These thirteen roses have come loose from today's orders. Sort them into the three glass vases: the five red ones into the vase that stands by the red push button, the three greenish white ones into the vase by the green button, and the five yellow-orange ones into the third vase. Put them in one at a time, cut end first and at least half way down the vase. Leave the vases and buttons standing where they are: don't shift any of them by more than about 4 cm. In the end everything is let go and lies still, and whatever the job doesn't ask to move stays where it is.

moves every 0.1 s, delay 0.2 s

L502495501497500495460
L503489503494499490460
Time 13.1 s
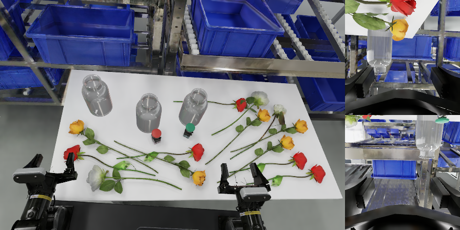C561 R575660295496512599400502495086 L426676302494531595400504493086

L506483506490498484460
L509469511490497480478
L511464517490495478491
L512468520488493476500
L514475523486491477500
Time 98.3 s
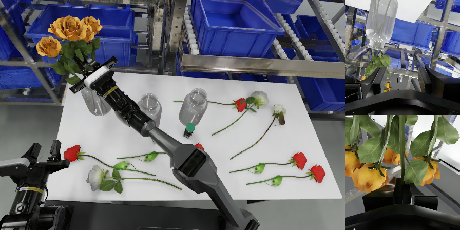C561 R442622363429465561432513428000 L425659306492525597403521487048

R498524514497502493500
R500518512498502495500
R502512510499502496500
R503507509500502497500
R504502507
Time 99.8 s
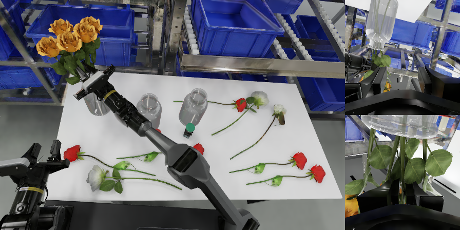C561 R438641369426483565433518428015 L425659306492525597403521487048

R506495505
R506495505
R505495504
R504495503
R502496500
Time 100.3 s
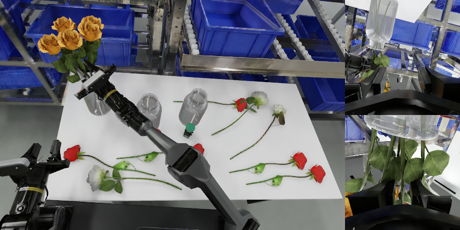C561 R439642370426483565432518429021 L425659306492525597403521487048

R500496499
R499496497
R498497496
R498497496
R498499497
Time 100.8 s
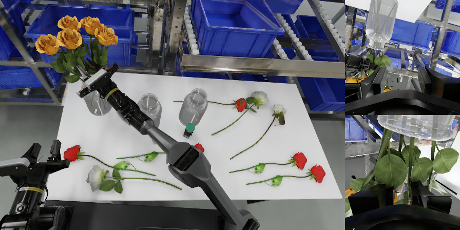C561 R440641371427483566432518429021 L425659306492525597403521487048

R497500497
R497500497
R498500498
R498500498
hold
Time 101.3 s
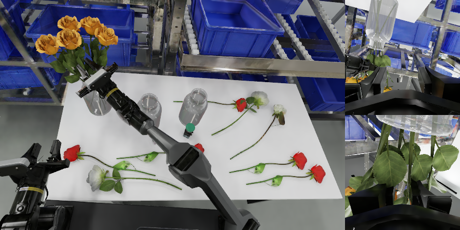C561 R440640371427483566432518429021 L425659306492525597403521487048

hold
R504502498
R508503495
R515505489
R520506484
R527508479500501500500
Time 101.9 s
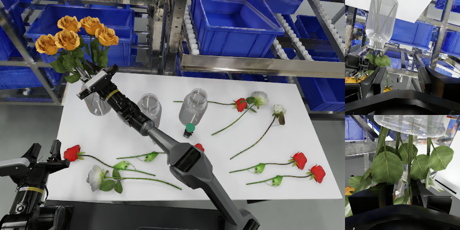C561 R441641369426483566432518429021 L425659306492525597403521487048

R531509476499501499500
R545510485494503499509
R558510496489505499509
R570510520481509499500
R576511540474513500500
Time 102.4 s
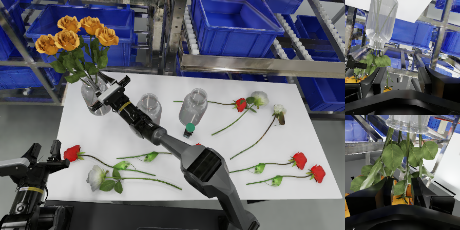C561 R454643359427486567432517429027 L425659306492525597403521487048

R576516550470516500500
R574523551467517499500
R573529546466517499500
R574530541466518501500
R574527535468519502500
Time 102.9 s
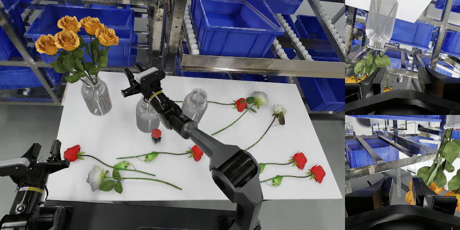C561 R485642373441508581419493442029 L425659306492525597403521487048

R574525530469520503500
R575525523469521504500
R576526518469521505500
R576528512471522506500
R576529508472522505500
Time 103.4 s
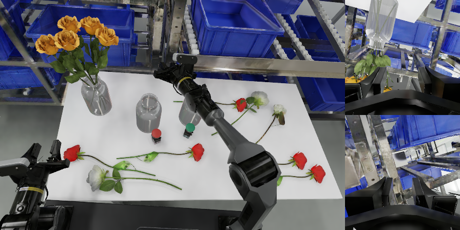C561 R516647384463539584409468475029 L425659306492525597403521487048

R573532504472524507500
R571534501472524508500
R568540498472525509500
R565546496472524508500
R560556493472524509500
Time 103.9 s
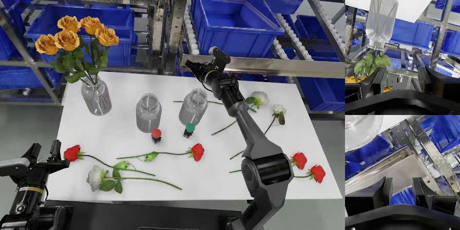C561 R546651385483562576413454518029 L425659306492525597403521487048

R556565491471524510500
R552570489471525511500
R550571488471526511500
R548570487472526512500
R546569485473527512500
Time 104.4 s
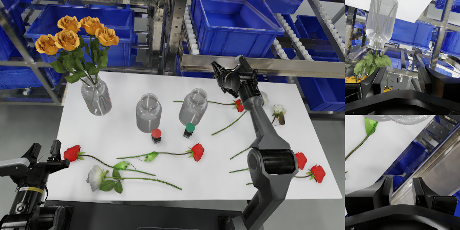C561 R569664383496579561434452558029 L425659306492525597403521487048

R544567485475527512500
R541565485477527513500
R536560486480524512500
R531555485481522511500
R524549485483518509500
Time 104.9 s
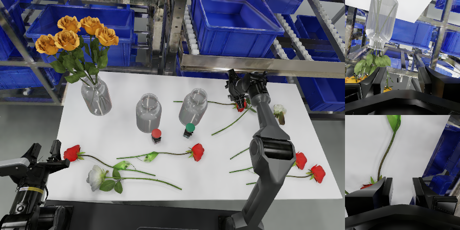C561 R587682382500590544471458586029 L425659306492525597403521487048

R519544484485515508500
R511536484486509506500
R504530483488504504500
R500525483488501503500
R499524483489500502500
